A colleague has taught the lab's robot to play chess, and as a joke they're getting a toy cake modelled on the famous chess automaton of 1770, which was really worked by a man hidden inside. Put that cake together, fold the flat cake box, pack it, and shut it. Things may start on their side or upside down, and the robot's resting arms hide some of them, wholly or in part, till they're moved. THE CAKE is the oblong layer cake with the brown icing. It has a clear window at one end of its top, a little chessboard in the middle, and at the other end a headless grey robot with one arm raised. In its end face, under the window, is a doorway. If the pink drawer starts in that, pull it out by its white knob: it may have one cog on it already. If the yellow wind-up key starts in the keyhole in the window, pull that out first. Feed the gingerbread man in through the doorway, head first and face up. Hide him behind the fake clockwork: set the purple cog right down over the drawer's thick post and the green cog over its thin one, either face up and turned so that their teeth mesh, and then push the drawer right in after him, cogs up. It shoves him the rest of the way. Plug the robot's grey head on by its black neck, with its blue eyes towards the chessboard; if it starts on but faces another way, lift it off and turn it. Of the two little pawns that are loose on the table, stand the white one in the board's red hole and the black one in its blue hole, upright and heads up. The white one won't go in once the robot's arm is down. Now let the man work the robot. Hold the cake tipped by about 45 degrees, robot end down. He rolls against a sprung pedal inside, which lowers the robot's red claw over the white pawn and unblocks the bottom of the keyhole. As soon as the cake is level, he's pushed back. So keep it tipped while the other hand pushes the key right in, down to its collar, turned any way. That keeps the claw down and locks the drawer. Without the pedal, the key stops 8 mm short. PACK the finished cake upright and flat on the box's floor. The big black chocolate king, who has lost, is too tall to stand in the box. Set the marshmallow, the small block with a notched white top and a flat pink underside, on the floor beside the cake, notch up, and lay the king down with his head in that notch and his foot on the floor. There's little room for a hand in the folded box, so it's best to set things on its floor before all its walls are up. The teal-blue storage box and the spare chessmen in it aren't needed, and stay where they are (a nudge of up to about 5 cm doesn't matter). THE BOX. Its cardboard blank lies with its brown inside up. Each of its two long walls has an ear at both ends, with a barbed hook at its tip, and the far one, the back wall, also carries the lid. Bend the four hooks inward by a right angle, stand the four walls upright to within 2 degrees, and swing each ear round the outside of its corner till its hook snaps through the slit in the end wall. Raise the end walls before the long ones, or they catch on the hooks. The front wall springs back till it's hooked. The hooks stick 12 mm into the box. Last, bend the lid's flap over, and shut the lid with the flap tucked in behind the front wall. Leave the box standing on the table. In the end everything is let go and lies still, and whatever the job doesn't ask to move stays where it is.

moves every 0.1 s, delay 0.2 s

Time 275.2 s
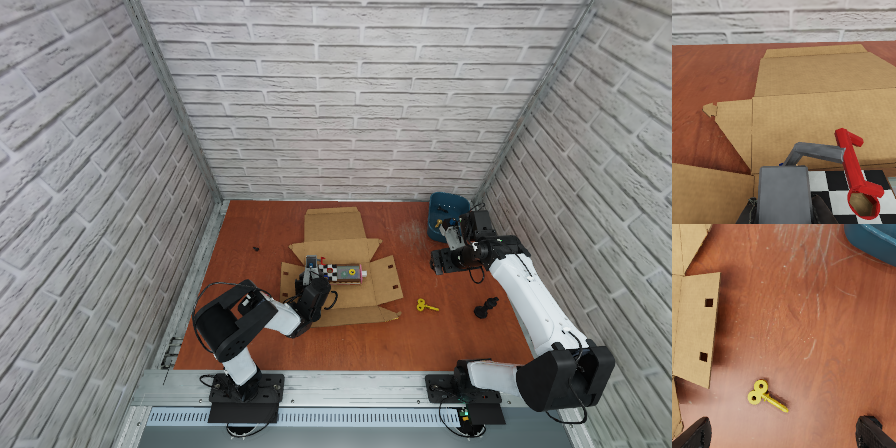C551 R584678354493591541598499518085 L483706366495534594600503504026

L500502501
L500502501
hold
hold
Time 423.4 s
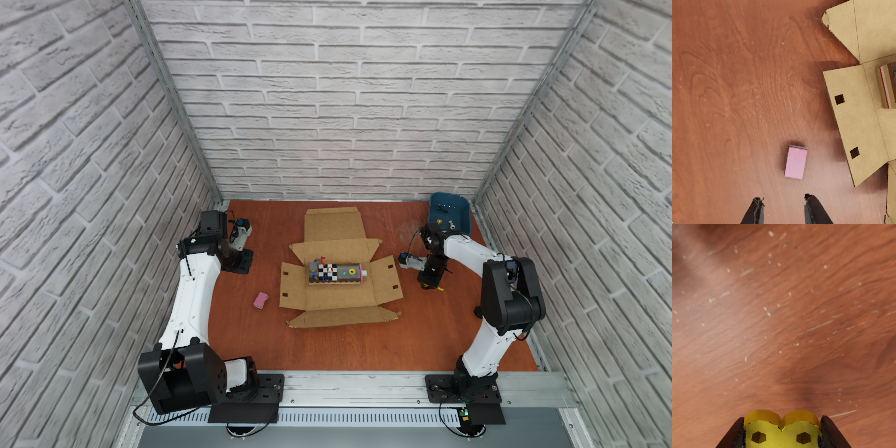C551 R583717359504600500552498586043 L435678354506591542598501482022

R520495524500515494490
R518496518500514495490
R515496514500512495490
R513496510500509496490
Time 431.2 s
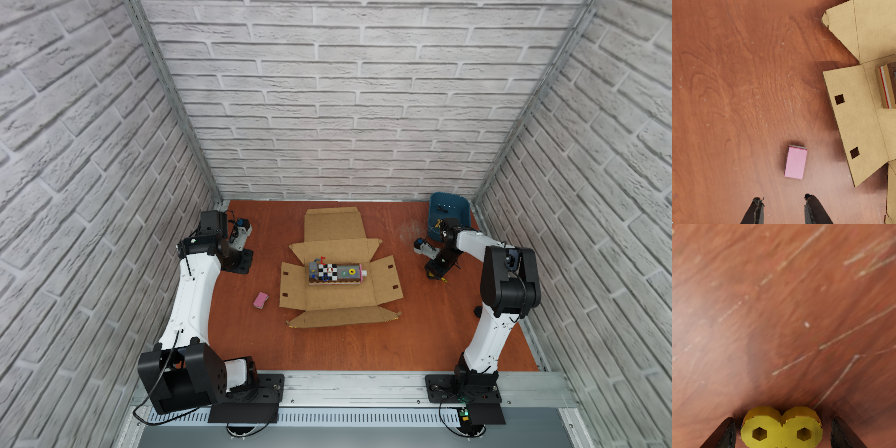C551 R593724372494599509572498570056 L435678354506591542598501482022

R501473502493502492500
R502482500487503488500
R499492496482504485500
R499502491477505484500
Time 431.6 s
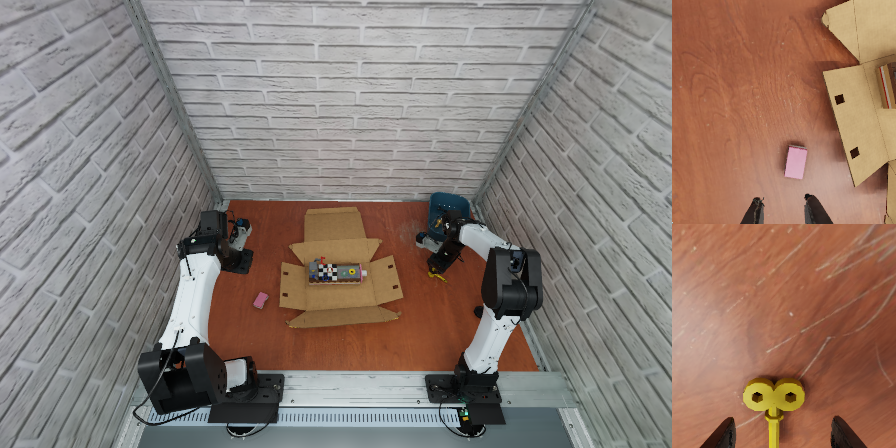C551 R594715375499600508572496569056 L435678354506591542598501482022

R502502485481504487500
R505498485487504491500
R506493485492503494500
R505493491496502495500
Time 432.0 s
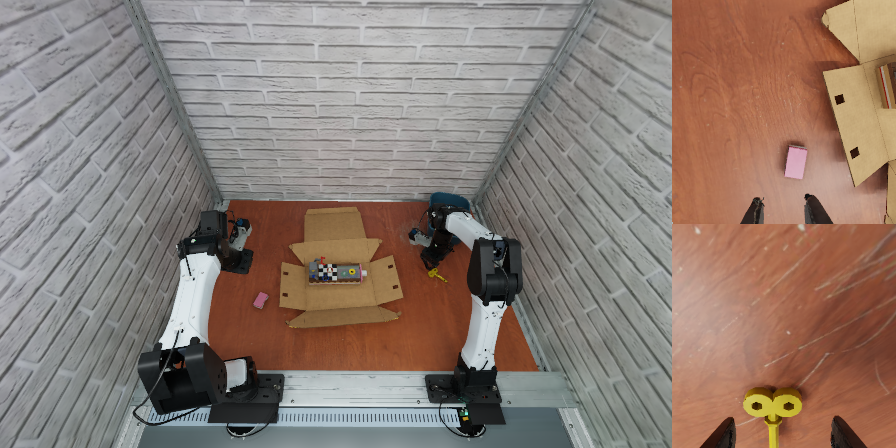C551 R592717376508599493573499569056 L435678354506591542598501482022

R504493495497502496500
R503493497498501497500
R502493497498501497500
R502494498498501497500
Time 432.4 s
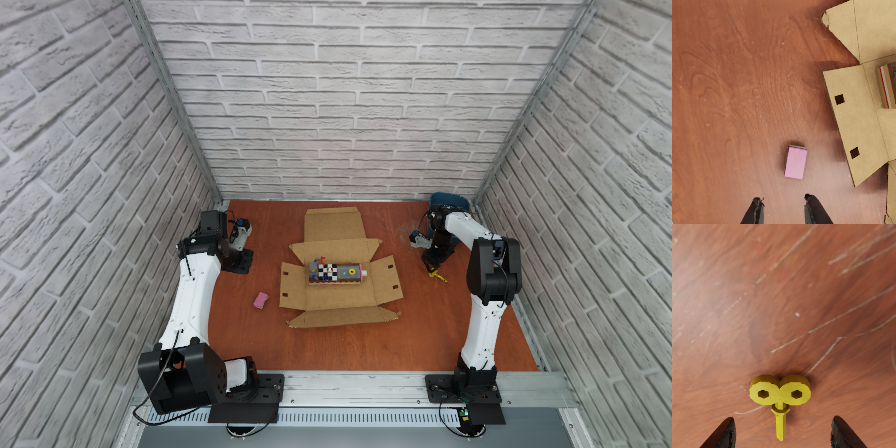C551 R593717373510599489574500568056 L435678354506591542598501482022

R502494498499501497500
R502494498499501497500
R502494498499501497500
R502494498499501498500
R502494498
R501494498
R501494499
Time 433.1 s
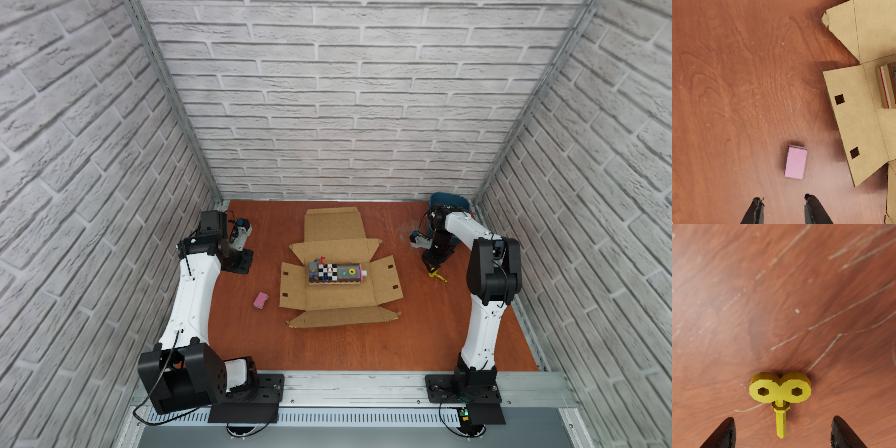C551 R593717373510599489574500567056 L435678354506591542598501482022

R501494499
R501494499
R501494499
R501494499
R501495499
R501496499
R500496500
R500496500
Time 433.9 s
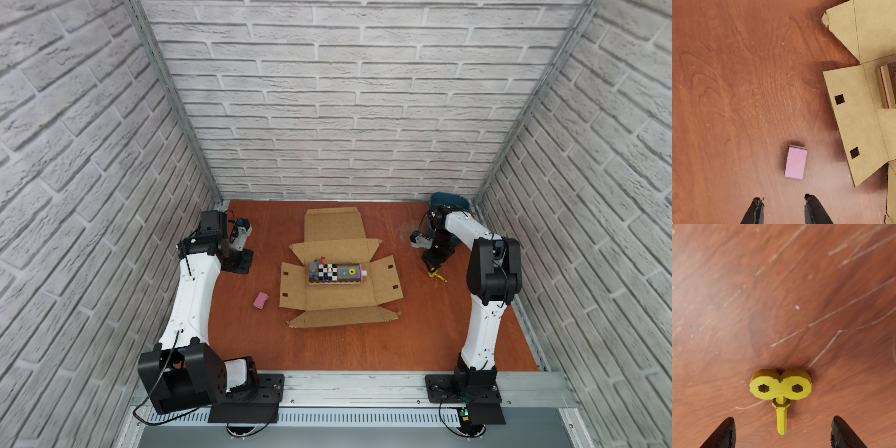C551 R593717373511599488574500567056 L435678354506591542598501482022

R500497500
R500497500
R500497500
R500508499499499499500
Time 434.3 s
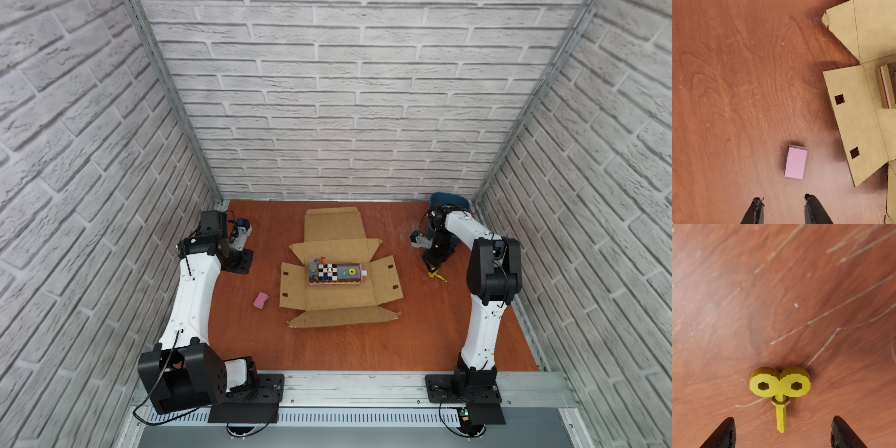C551 R593716373511599488574500567056 L435678354506591542598501482022

R500527497499498499500
R501537496
R500533495499497499500
R500521500
R500509504
R499506503
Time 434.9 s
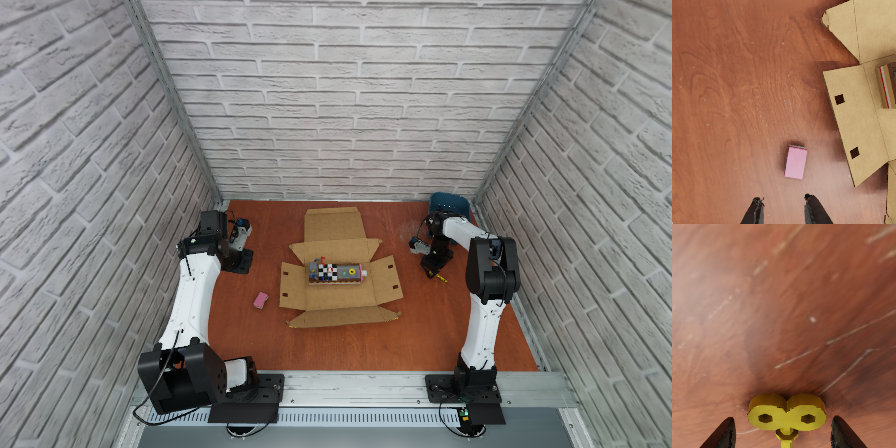C551 R594723371512598486574500567056 L435678354506591542598501482022

R499505500
R499505499
R499505498
R499505498
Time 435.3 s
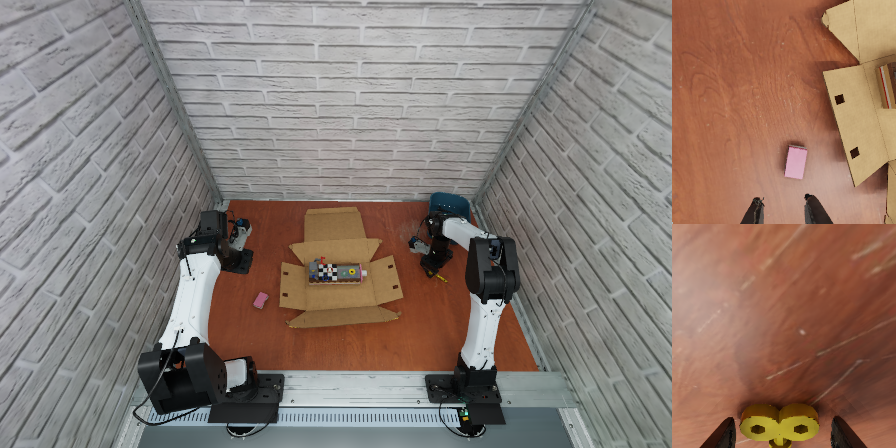C551 R594724372512599489574499567056 L435678354506591542598501482022

R499505498
R499505498
R499505498
R499505497
R500505497
R500504498
R500503499
R500503499
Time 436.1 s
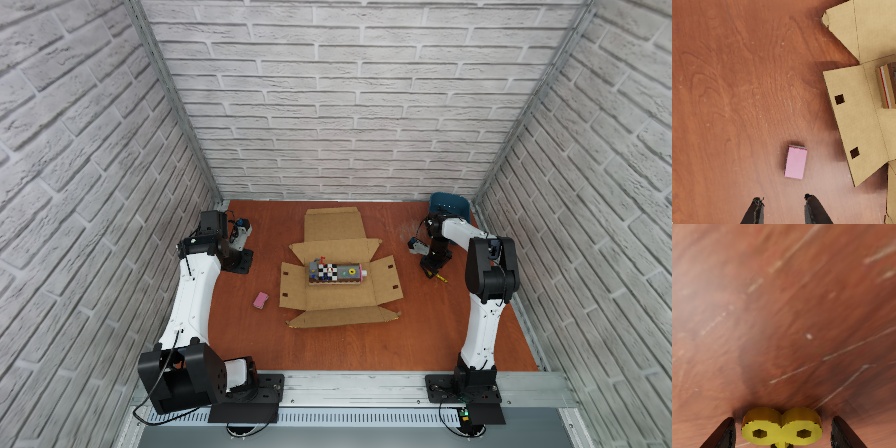C551 R593725372512599489573499569056 L435678354506591542598501482022

R500503499
R500503499
R500503499
R500502499
hold
R500500499499500500493
R500501499499500500493
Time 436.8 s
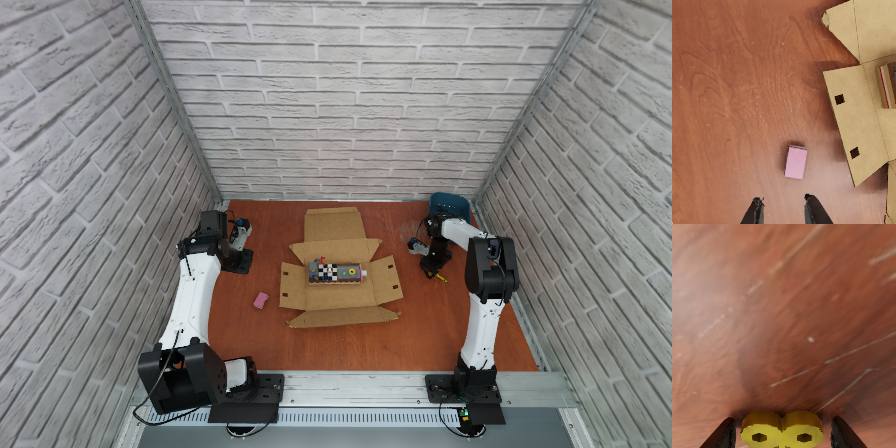C551 R593725372512599488573499569056 L435678354506591542598501482022

R501500500499500500486
R501500500500501500486
R501500500500501500486
R501500500500501500489
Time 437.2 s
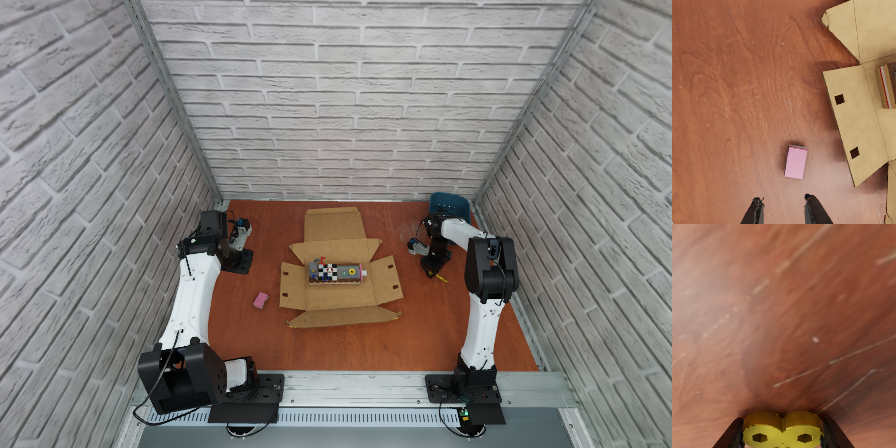C551 R593725372512598488572500569044 L435678354506591542598501482022

R501500500500501500493
R501500500500501500493
R501501500500501500493
hold
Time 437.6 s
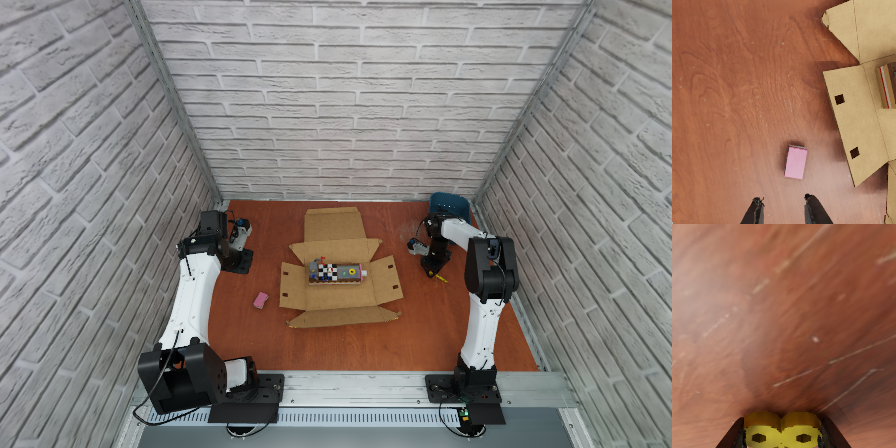C551 R593725372512598488572500569043 L435678354506591542598501482022

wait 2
R501492500
R501483500
R498476500501500501490
R496468501502500502490
R484464501507498508490
R473459501511497514490
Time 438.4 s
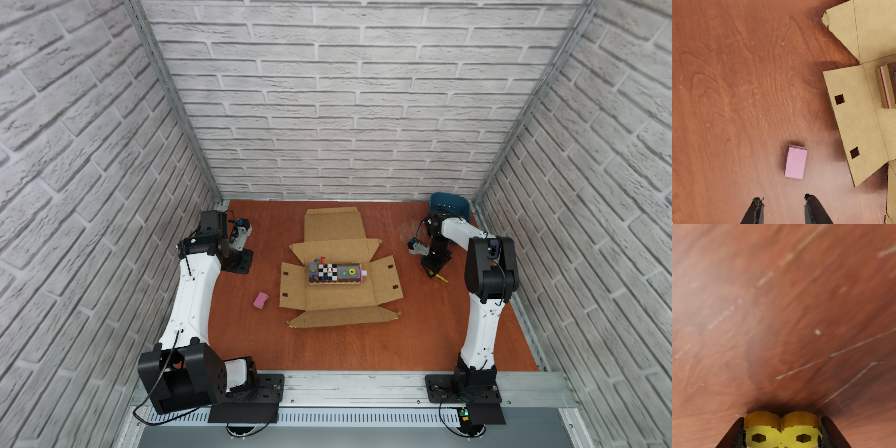C551 R593724371512598486572500569043 L435678354506591542598501482022

R462458501515495519490
R455461501517494522490
R451467502518494524490
R450470504518494525490
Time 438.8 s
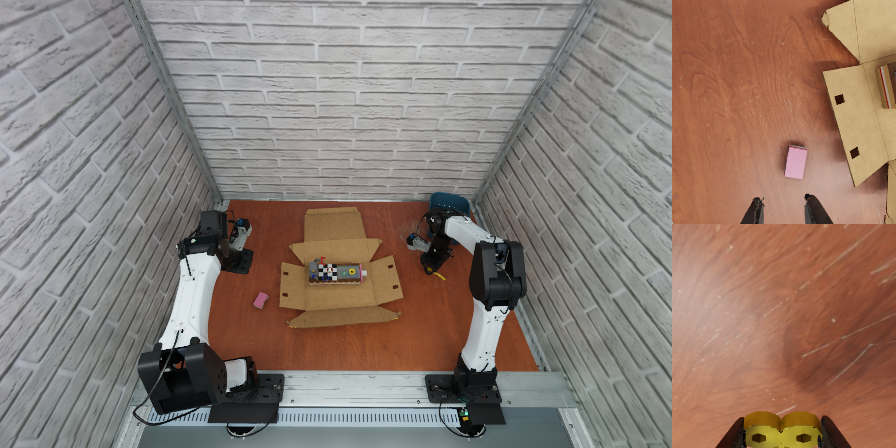C551 R587716370503600494571503570043 L435678354506591542598501482022

R450471506519494525490
R449469508521493526490
R449468509521493526490
R448467510522494527490
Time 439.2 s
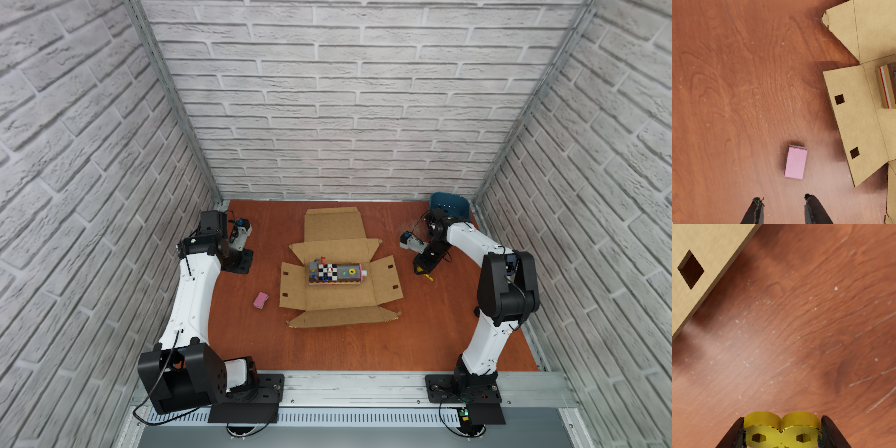C551 R575711368482598505566508574043 L435678354506591542598501482022

R448466511522494527490
R448466510522494527490
R448464511522495528490
R448463511523495528490
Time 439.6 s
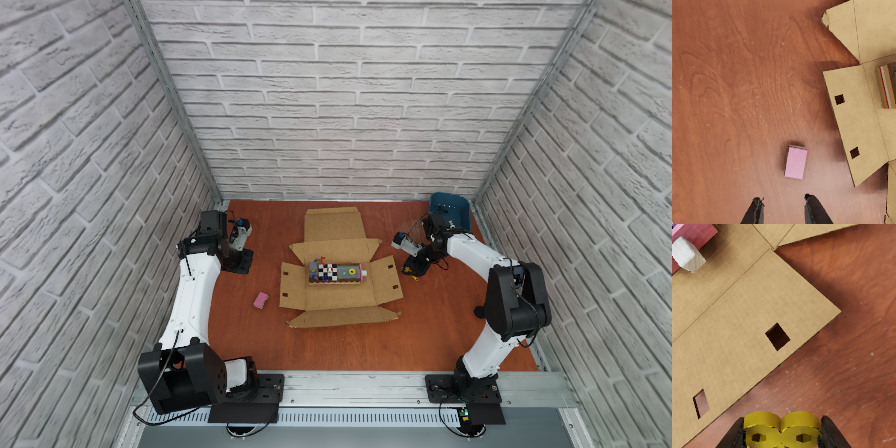C551 R562708367462591518560510580043 L435678354506591542598501482022

R448461512523495529490
R448459512524495529490
R446457513524494530490
R440456510524492531490
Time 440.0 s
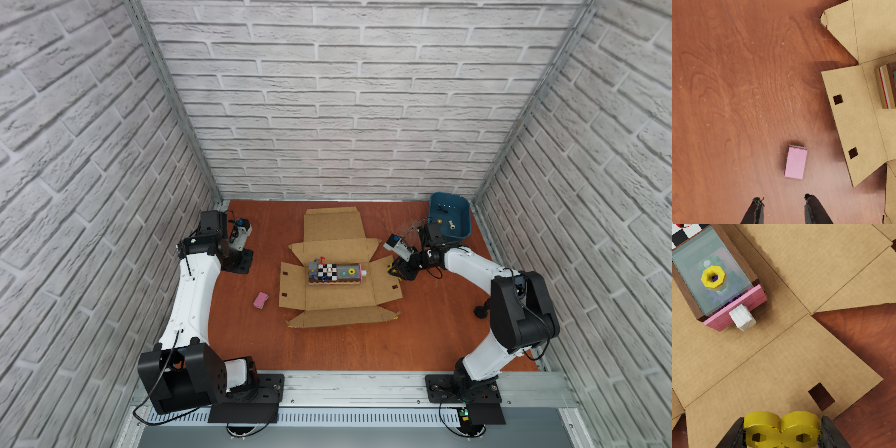C551 R550706367444578528555509583043 L435678354506591542598501482022

R438455507524490532490
R439454505524490533490
R442456504524490533490
R450460507523492530490
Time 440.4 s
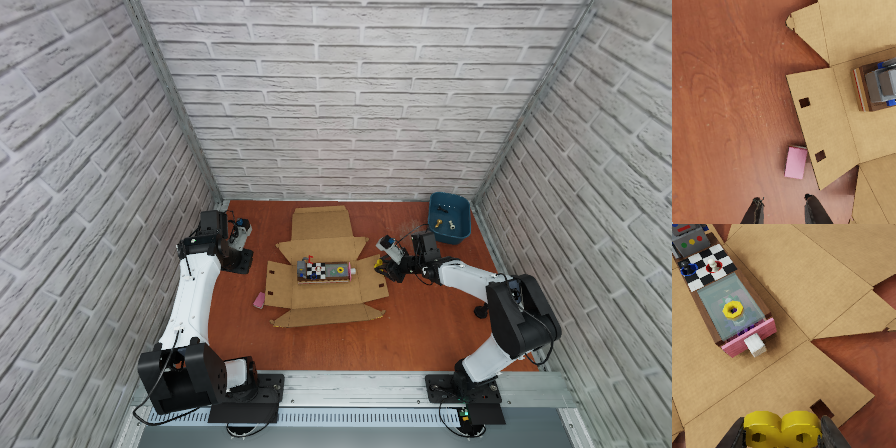C551 R534702367426555537548506587043 L435678354506591542598501482022

R465462508519495524490
R470461508519496522490
R473462507519496521490
R474468503517496519490
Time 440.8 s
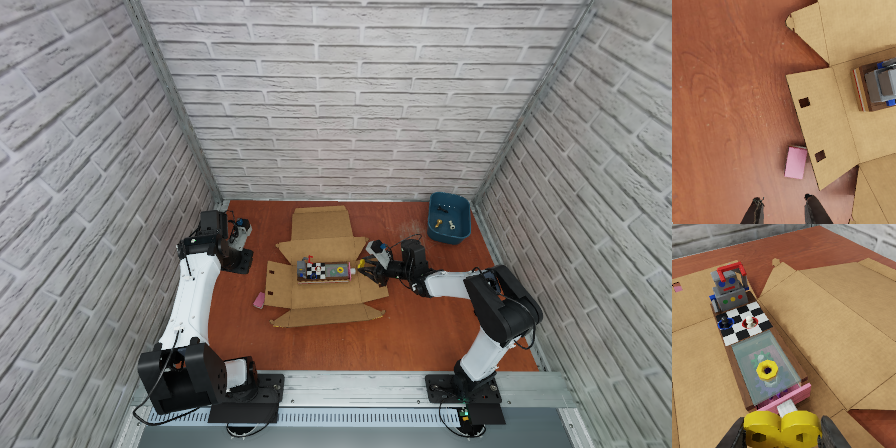C551 R523701367415537538543505590043 L435678354506591542598501482022

R479472501514496516490
R487474501512497513490
R492477501511498510490
R495483500509498508490
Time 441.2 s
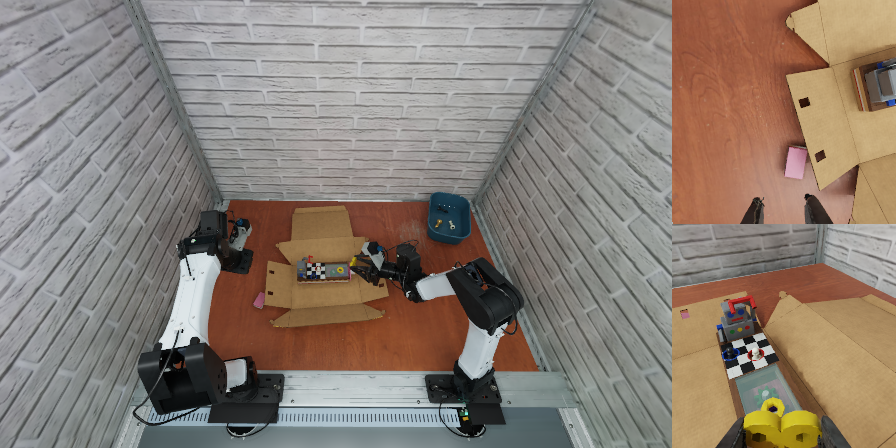C551 R516699368411523539540502591043 L435678354506591542598501482022

R496488499508498506490
R496490498507498506490
R496491498506498506490
R496488498506498505490
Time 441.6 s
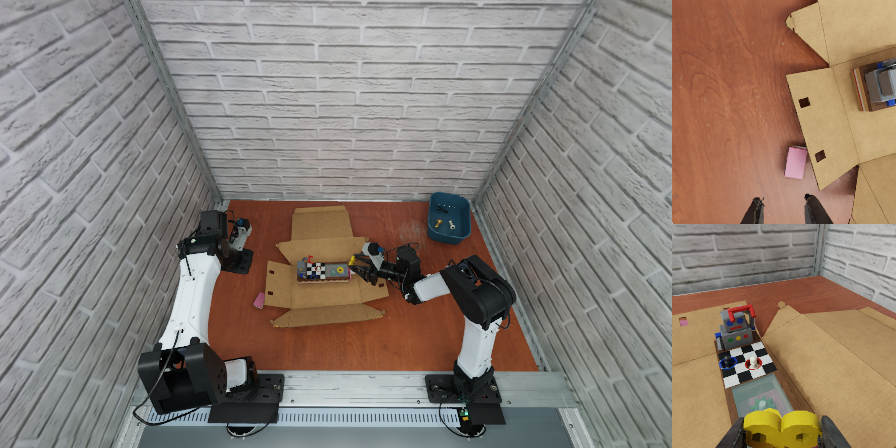C551 R516700369410518540540500591043 L435678354506591542598501482022

R496486498506498505490
R496483498506498505490
R496483498506498505490
R496485498505498504490
